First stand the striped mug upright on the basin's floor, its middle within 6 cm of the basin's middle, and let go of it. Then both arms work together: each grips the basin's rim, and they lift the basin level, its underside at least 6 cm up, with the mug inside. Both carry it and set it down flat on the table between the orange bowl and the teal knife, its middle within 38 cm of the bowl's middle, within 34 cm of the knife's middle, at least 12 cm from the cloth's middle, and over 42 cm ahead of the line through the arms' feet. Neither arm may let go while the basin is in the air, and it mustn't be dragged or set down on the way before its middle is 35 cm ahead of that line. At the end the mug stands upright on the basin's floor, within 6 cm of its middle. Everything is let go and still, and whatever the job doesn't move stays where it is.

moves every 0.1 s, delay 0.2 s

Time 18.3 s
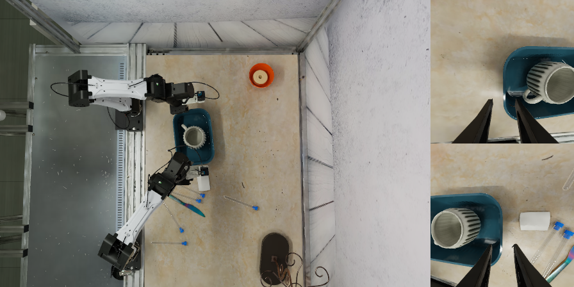C586 R474803241540590518513514402036 L468803307531594489513484402035

hold
hold
hold
hold
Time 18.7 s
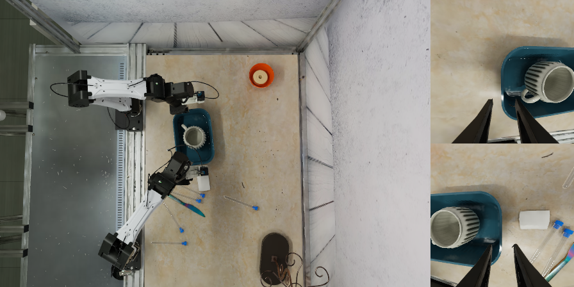C586 R474804241540590518513513402036 L468803306531594487513482403035

R505508504 L503510500
R509516508 L507520499
R509515507 L506518499
R511515507 L509519499
R512511506502501499500 L511516498
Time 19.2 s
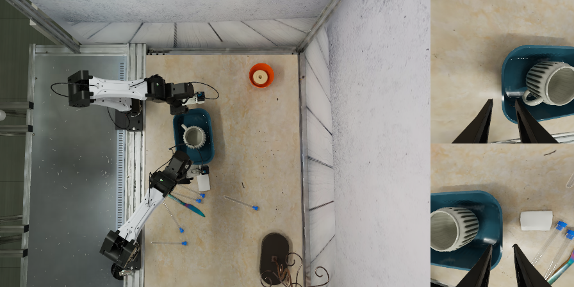C586 R475807242539591516513512402036 L468806306531594486513482403035

R513512507502501498500 L511518498501499499500
R510509505 L508514498
R510507504 L508511498
R510505503 L508509498
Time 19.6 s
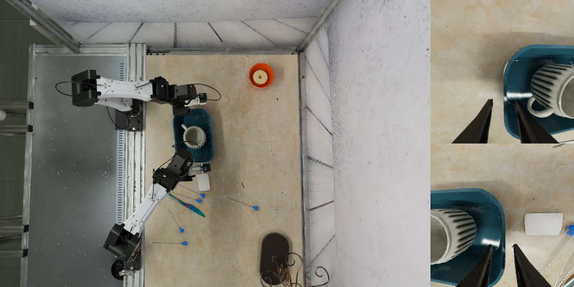C586 R476812243539591516513512402036 L470811306531594486513481403035

R511506503 L506511498
R511508501 L505512499
R511508501 L505512499
R511507501 L505512499
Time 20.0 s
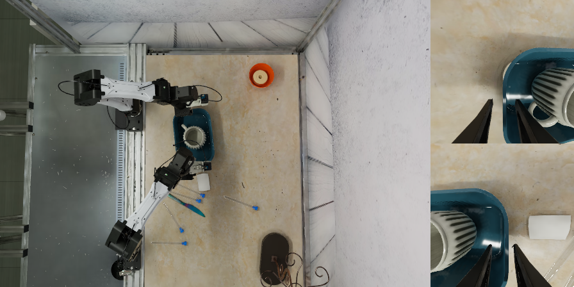C586 R477814245539591516513512402036 L472814305532594486513481403035

R510506501 L504510499
R509503500 L503507499
R508501499 L502505500
R507499498 L501504500
